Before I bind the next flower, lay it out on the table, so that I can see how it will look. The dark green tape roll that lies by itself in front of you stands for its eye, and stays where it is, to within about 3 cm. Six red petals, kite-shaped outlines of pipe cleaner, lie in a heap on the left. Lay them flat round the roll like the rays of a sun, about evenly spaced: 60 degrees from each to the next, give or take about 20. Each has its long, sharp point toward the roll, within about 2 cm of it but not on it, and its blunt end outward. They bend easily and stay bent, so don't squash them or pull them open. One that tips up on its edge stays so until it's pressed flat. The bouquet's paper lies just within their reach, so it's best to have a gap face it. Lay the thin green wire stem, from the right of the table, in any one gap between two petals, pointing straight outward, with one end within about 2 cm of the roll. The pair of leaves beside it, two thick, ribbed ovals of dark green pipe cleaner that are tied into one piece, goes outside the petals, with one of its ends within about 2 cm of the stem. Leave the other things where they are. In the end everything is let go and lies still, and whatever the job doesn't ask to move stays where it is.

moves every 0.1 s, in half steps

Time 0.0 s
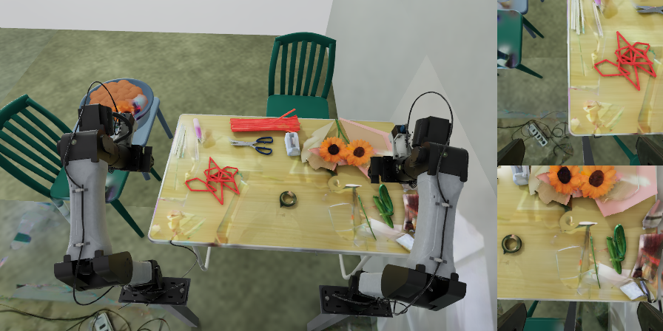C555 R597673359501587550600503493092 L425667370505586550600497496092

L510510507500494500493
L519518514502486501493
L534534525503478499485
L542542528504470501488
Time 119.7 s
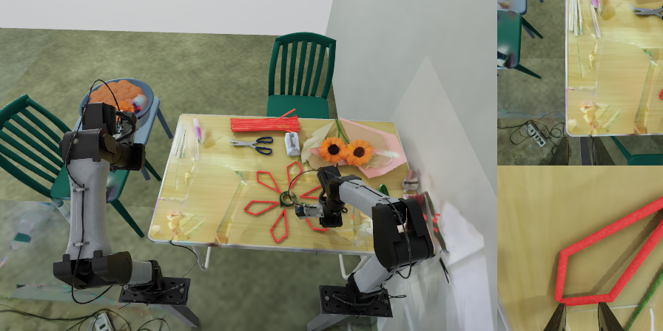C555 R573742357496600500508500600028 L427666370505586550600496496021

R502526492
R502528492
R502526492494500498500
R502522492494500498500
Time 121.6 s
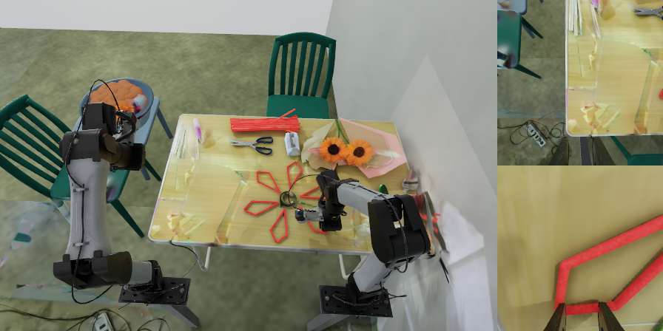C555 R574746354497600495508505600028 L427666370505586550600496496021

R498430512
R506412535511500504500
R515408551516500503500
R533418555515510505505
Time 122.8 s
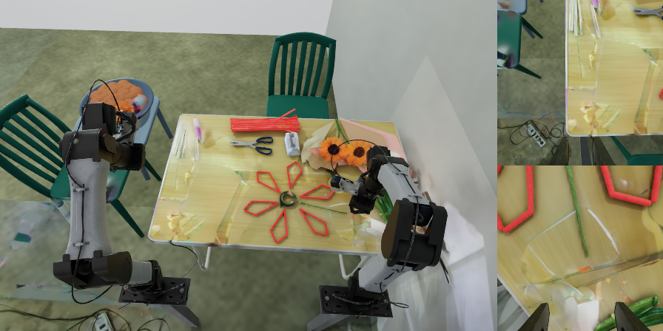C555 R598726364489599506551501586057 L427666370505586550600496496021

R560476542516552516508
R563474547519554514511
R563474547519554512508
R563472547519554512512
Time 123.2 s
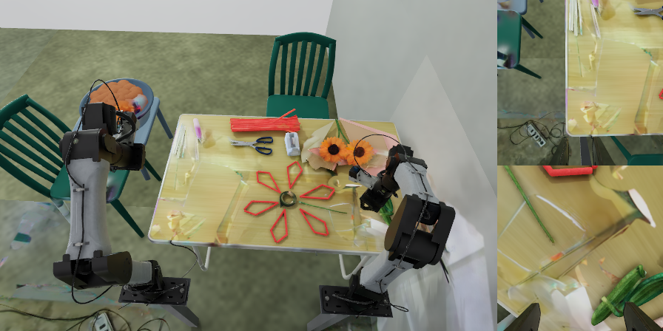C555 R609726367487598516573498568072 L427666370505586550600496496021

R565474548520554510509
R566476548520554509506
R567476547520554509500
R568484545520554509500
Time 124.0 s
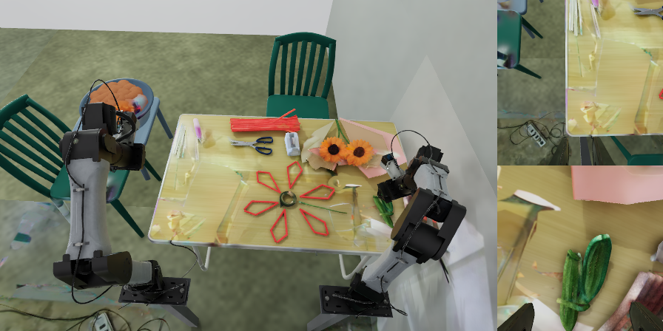C555 R628727376497594535596493526080 L427666370505586550600496496021

R523510520511530504500
R514520509506526506500
R508518502504522508500
R506516500503520505500
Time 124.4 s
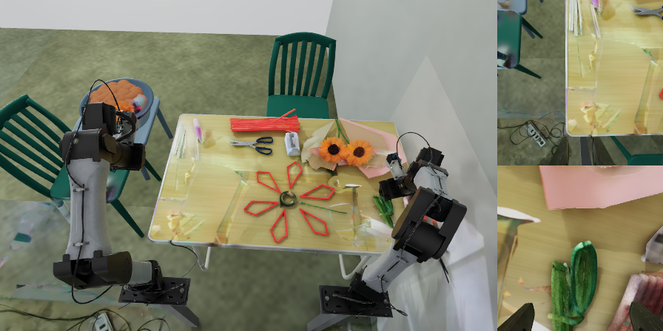C555 R630730378501592539599493515080 L427666370505586550600496496021

R504514499503518503500
R503516499503518503500
R501516498503518503500
R501514498503518503500
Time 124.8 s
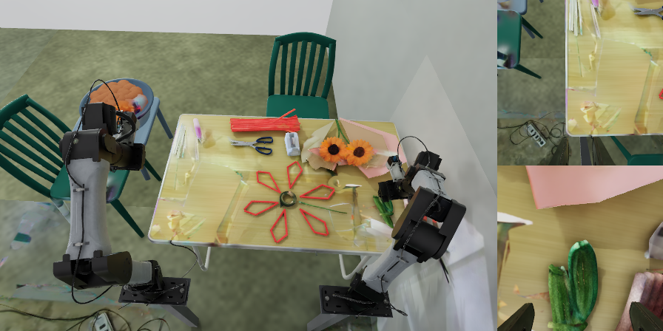C555 R630733378503591540599493508080 L427666370505586550600496496021

R500506500504512501500
R499500502502508501500
R501494503502506501500
R501492504
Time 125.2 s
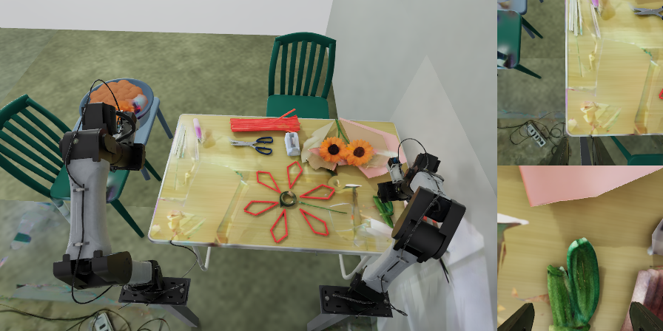C555 R630734377504591540600494505080 L427666370505586550600496496021

R501492504
R501492504
R501492504
R501492503
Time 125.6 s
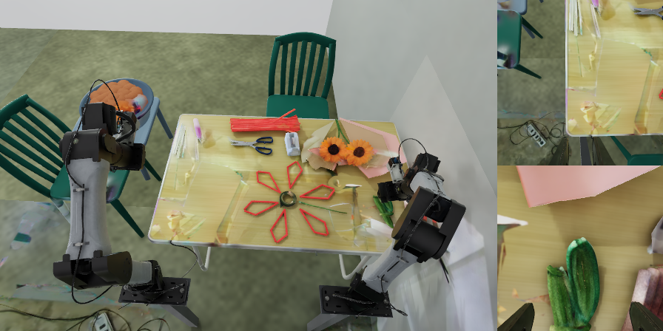C555 R630734377504591540600494503080 L427666370505586550600496496021

R501492503
R501494503
R501494503
R501494503
R501494503
R501518503495500503500
R500536500490500505500
R500540500490502505500
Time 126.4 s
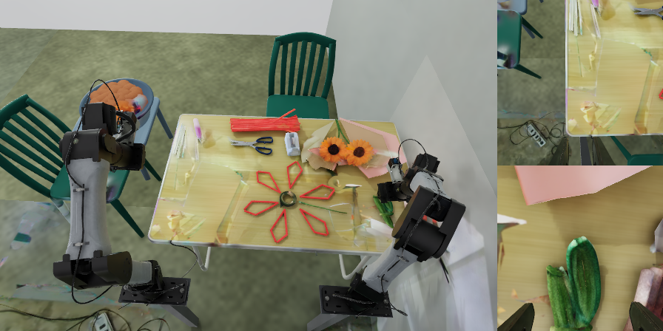C555 R630736377503592539600496502080 L427666370505586550600496496021

R498546499489500507500
R498542499489500507500
R497542497489500507500
R496538499489500507500
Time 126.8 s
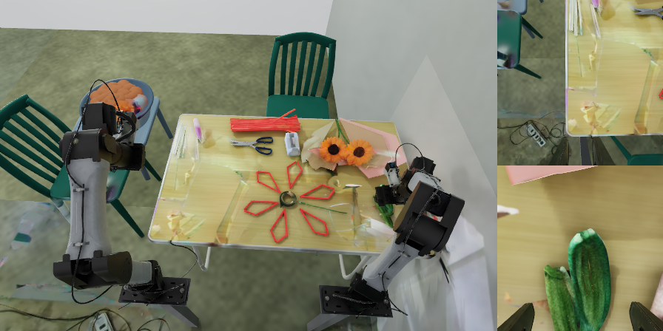C555 R629742375500594534600499502080 L427666370505586550600496496021

R498530499492500506500
R498528499494500505500
R498526499494500505500
R498526499492500504500
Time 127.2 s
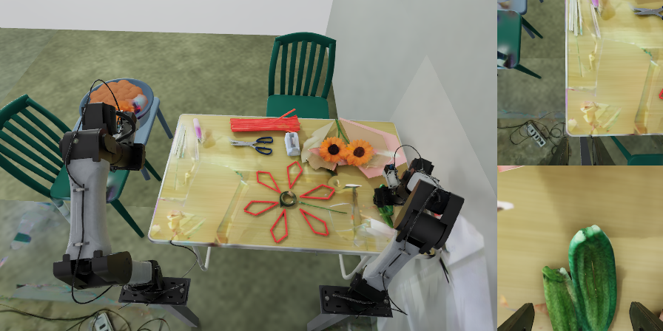C555 R629744375499595532600500502080 L427666370505586550600496496021

R497530497492500506500
R498526499494500505500
R497518501494498505500
R499514502
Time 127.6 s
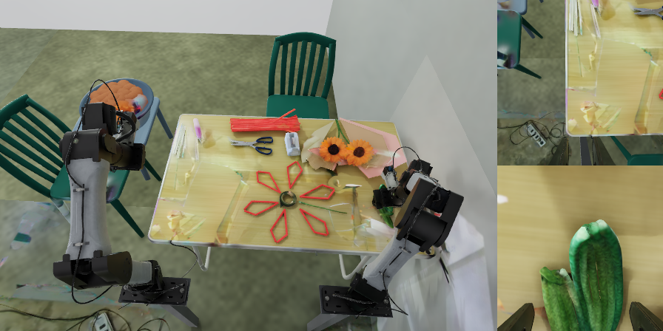C555 R628746374498595530600502502080 L427666370505586550600496496021

R499512502
R499510502
R499510504
R497510501
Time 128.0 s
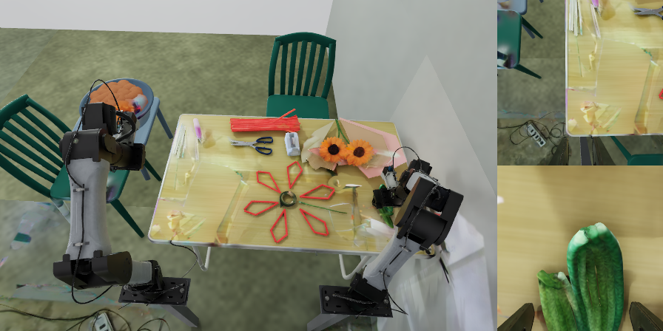C555 R629747374497596529600502502080 L427666370505586550600496496021

R497506501
hold
hold
hold
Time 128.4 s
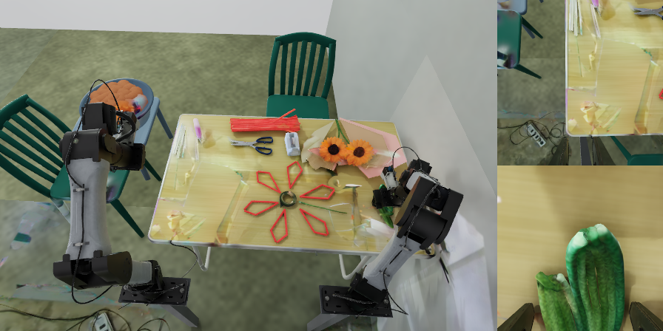C555 R629748375497596528600503502080 L427666370505586550600496496021

hold
R498502499500500500495
R498502499500500500495
R498502499500500500492
R498502499500500500492
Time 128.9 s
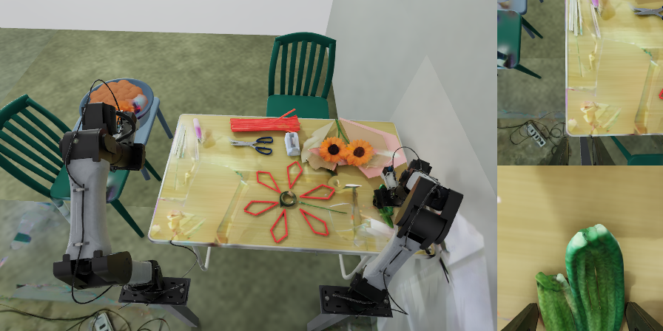C555 R629748375497596528600503502071 L427666370505586550600496496021

R498500499500500500492
R498500499500500500492
R498500499500500500492
R498502499500500500492
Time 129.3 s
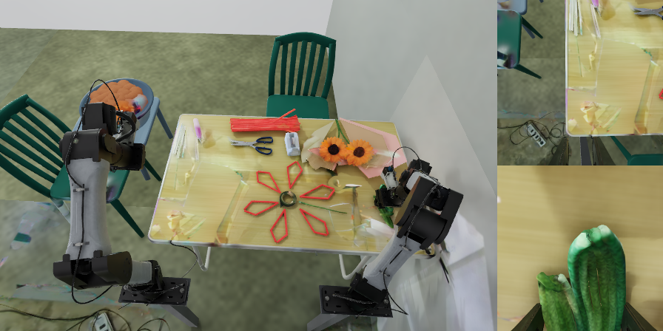C555 R629748375497596528600502502062 L427666370505586550600496496021

R498500499500500500492
R498500499500500500495
R498502499500500500495
R499490502503500499506
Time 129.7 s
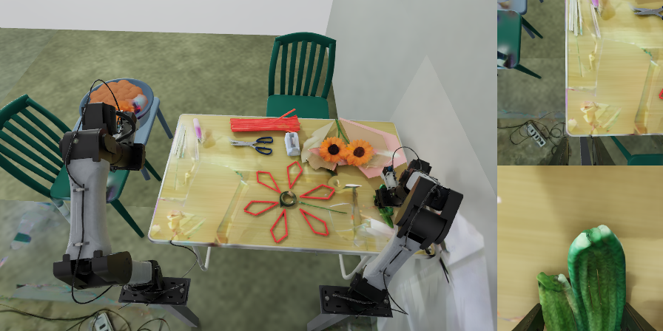C555 R629748375497596528600502502061 L427666370505586550600496496021

R503480505505500497500
R506462508510500495500
R508446513516500490500
R508430515515510492500
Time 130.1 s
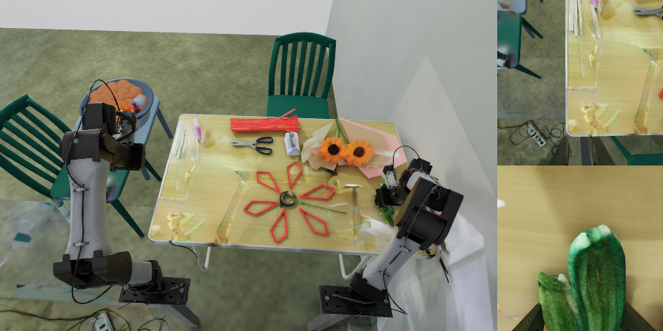C555 R629745375498595530600501502061 L427666370505586550600496496021

R506426514511518493500
R495432515507534498500
R493434523506544495500
R488436525506554494500
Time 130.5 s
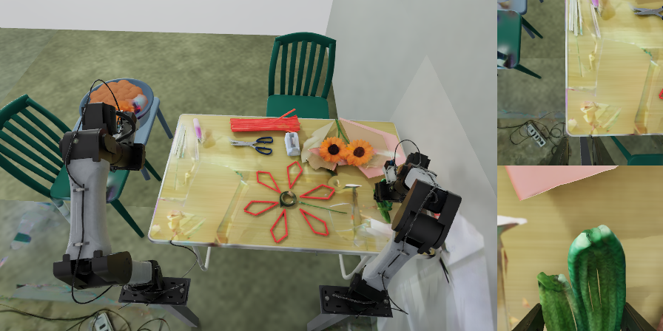C555 R625740377501595530599502490061 L427666370505586550600496496021

R484440524506558494500
R481450519506562495500
R482456517506564495500
R482464517506564494500
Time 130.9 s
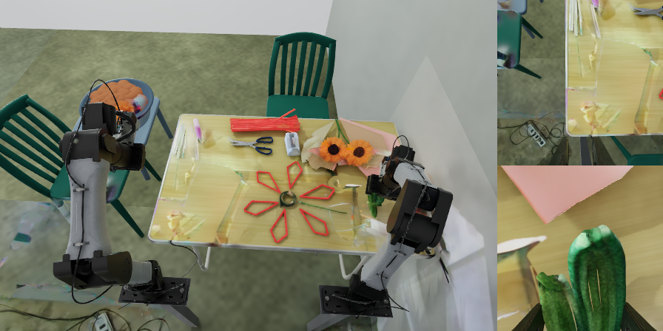C555 R617738380507596527594503465061 L427666370505586550600496496021

R482466517508564494500
R483474515508564494500
R486482512508566494500
R491496508506566494500
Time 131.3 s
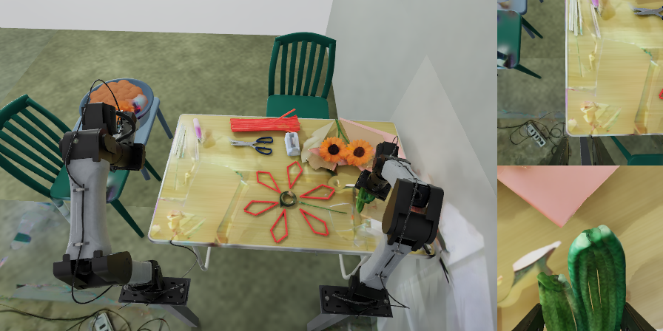C555 R609738382514596524581503442061 L427666370505586550600496496021

R496508501506564495500
R505508497504550495500
R511518493502544494500
R512524489499540496500
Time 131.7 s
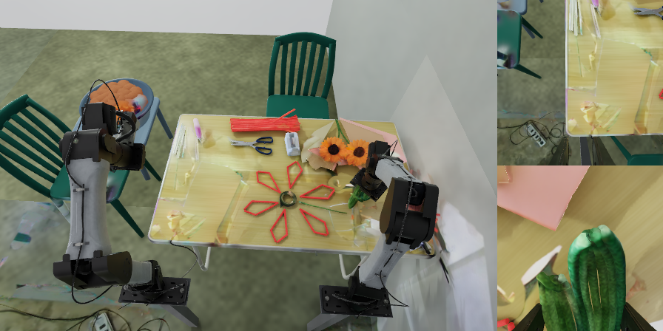C555 R607739384519595523566505425061 L427666370505586550600496496021

R511528487497536495500
R509526486497532495500
R511522487497528495500
R511520487498524493500
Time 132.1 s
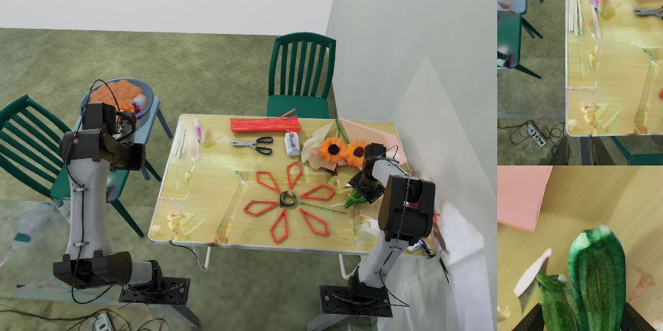C555 R606742384521596520555505417061 L427666370505586550600496496021

R512520487498522493500
R511520487498522493500
R512516487498516493500
R512510489498512493500
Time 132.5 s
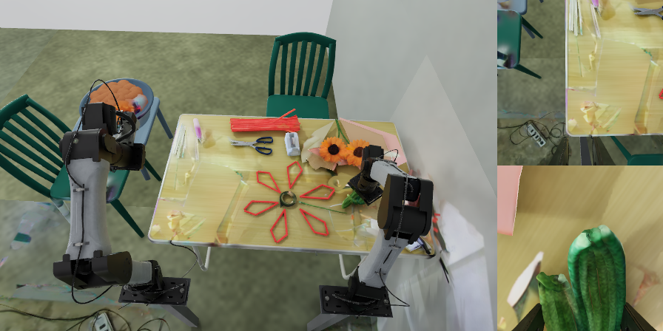C555 R605745383522596518549505413061 L427666370505586550600496496021

R514506490498508493500
R513504492498506493500
R511504491498506493500
R511504491498506493500
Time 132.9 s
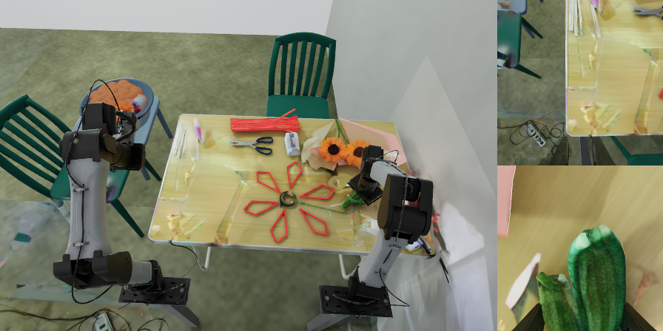C555 R606745383523596518547505412061 L427666370505586550600496496021

R511504491497504495500
R508502494
R505500497
R503500499
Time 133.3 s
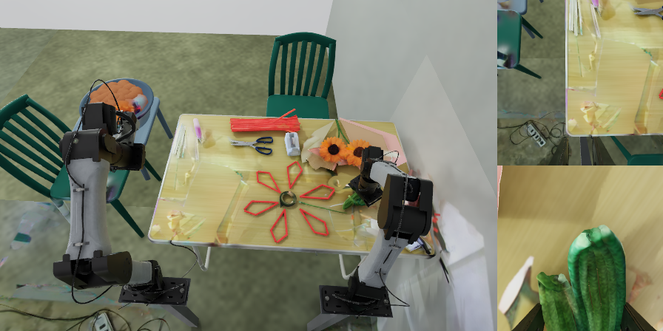C555 R607745382525595517546503412061 L427666370505586550600496496021

R503500499
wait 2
R508504496
R514508494498500499500
R513512492496500501500
R511514493
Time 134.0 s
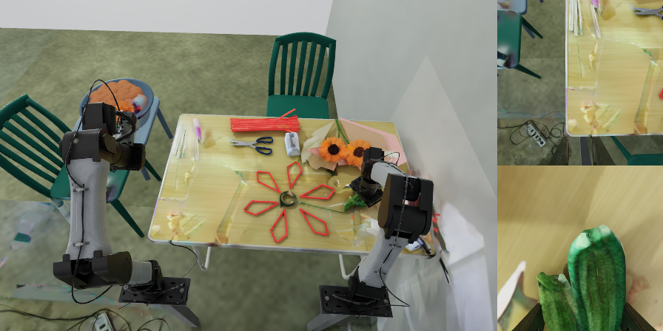C555 R608747381525595515545502411061 L427666370505586550600496496021

R506512495496498501500
R503508497
R503504497497496501515
R503502499497498501515
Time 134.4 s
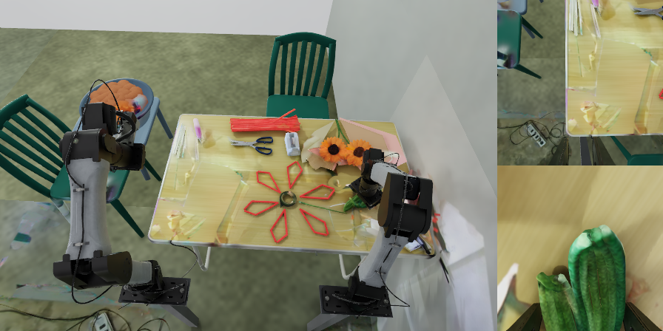C555 R608748381525596514545501411071 L427666370505586550600496496021

R503502499497498501509
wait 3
R503486505504498499500
R503470509509498499500
R505446516516498497500
R506422521523498495500
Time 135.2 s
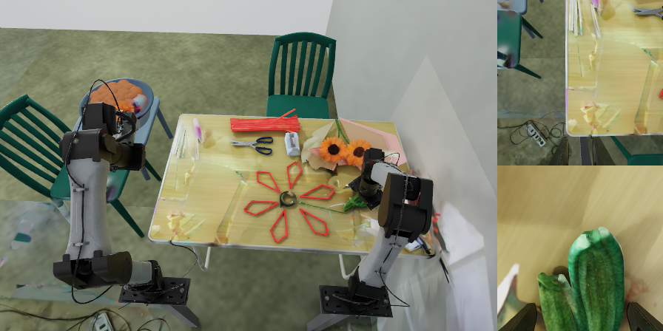C555 R608746381526595516546502411075 L427666370505586550600496496021

R507404525529498495500
R507402523529498495500
R482428496519496500495
R457450472510492503495
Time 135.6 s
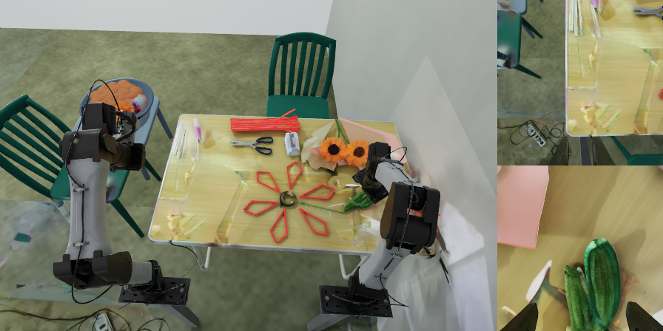C555 R608736383528592526546511412073 L427666370505586550600496496021

R453466464505492506492
R439474462503490509492
R434476458503490511492
R424478449502490513492
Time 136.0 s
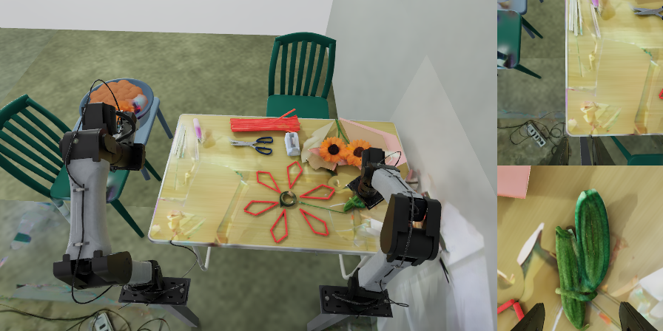C555 R600734375524594525551509414061 L427666370505586550600496496021

R439478466505492512492
R440480464502494513492
R434482458500492513492
R422484448500490515492
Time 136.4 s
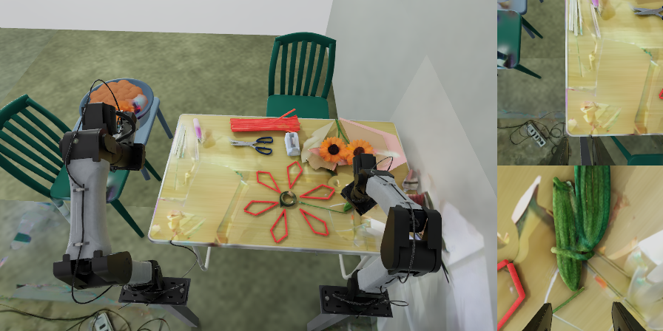C555 R591733367519595523555509417049 L427666370505586550600496496021

R438482464504494514492
R441486460502496513492
R435490452500494515492
R425494445499492516492
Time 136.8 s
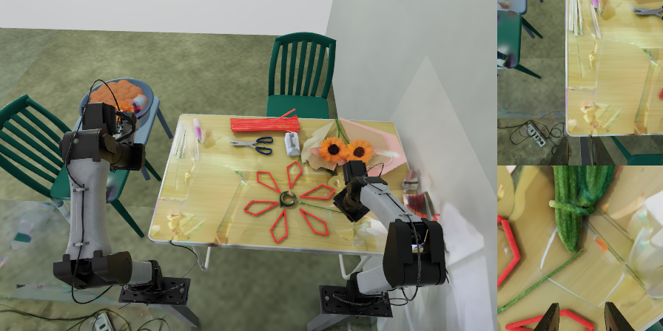C555 R582733359514597522558510419037 L427666370505586550600496496021

R441490460502494513492
R451500463500496513492
R457508463498496512492
R460512462498496514492
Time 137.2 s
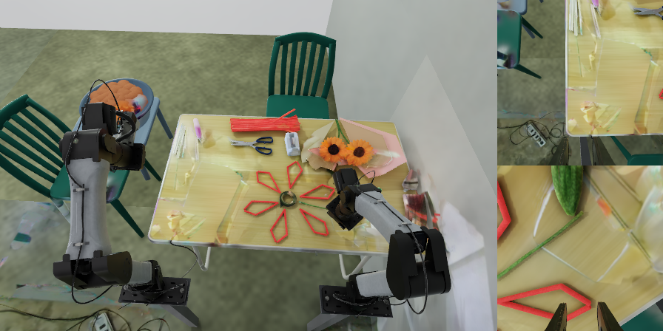C555 R575735352509598519561510421025 L427666370505586550600496496021

R463506471500496513492
R467502479503496511492
R473498487503496509492
R480500491503496509492
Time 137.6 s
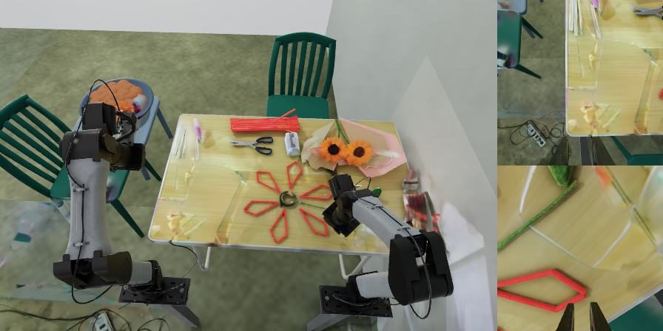C555 R572737348506598517562509422013 L427666370505586550600496496021

R483502495503496511494
R485504495503496511495
R485506495503496511495
R487506494501494509495
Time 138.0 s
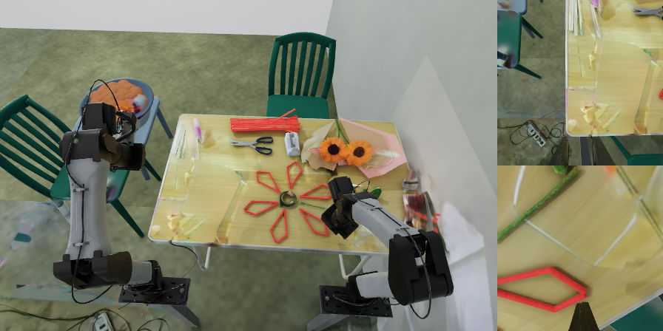C555 R570739347504599517562511422001 L427666370505586550600496496021

R489502494501494509500
R490498499502494507500
R491496501504496508500
R493494502505496506500
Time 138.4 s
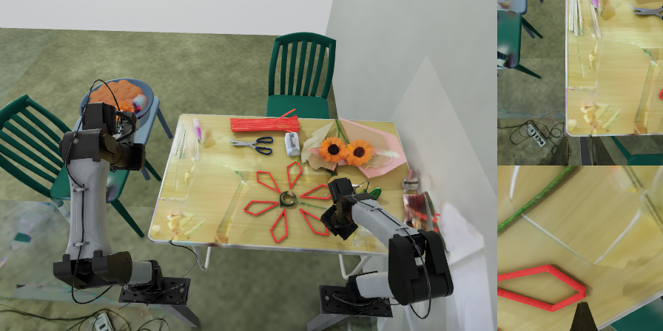C555 R570740347502599516563511423000 L427666370505586550600496496021

R494494500503498505500
R493492502503498505500
R495492503
R497494503
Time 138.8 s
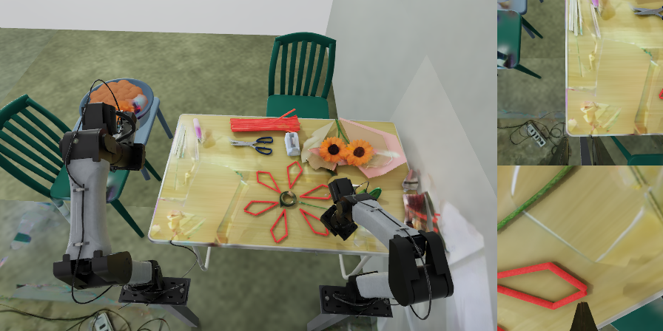C555 R569739347500599517563513424000 L427666370505586550600496496021

R497496501
hold
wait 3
R507516490492500498500
R516532482484500497500
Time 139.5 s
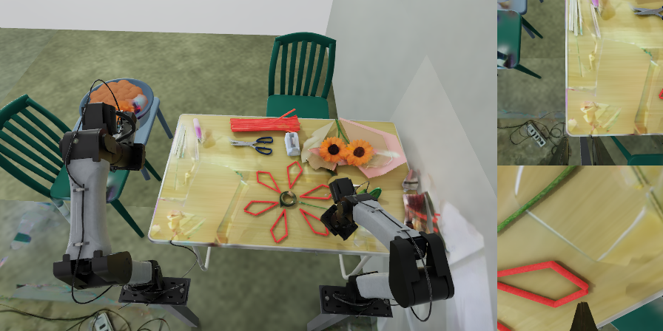C555 R570739346500599516563513424000 L427666370505586550600496496021

R517544474478500495500
R511550472474498496500
R504534480482498496500
R502524488488498498500
